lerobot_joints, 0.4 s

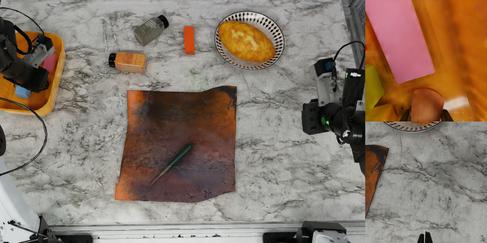R joints -4 65 55 -47 -8 -11, 295 -300 178, 55 9 -83, 17 -98 0, 0. L joints 13 126 92 -47 7 36, 447 386 17, 20 -8 -98, -41 -91 -1, 28. Camera 4 3 863, 36 -2 -93, -1 -100 2
{"right_j1.pos": -4.4, "right_j2.pos": 65.0, "right_j3.pos": 55.4, "right_j4.pos": -47.0, "right_j5.pos": -8.3, "right_j6.pos": -11.3, "right_grip.pos": 0, "left_j1.pos": 13.2, "left_j2.pos": 125.6, "left_j3.pos": 92.4, "left_j4.pos": -46.8, "left_j5.pos": 6.7, "left_j6.pos": 36.5, "left_grip.pos": 31}

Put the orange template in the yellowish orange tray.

{"right_j1.pos": -4.4, "right_j2.pos": 65.0, "right_j3.pos": 55.4, "right_j4.pos": -47.0, "right_j5.pos": -8.3, "right_j6.pos": -11.3, "right_grip.pos": 0, "left_j1.pos": 12.9, "left_j2.pos": 125.7, "left_j3.pos": 93.3, "left_j4.pos": -47.0, "left_j5.pos": 8.8, "left_j6.pos": 37.1, "left_grip.pos": 0}
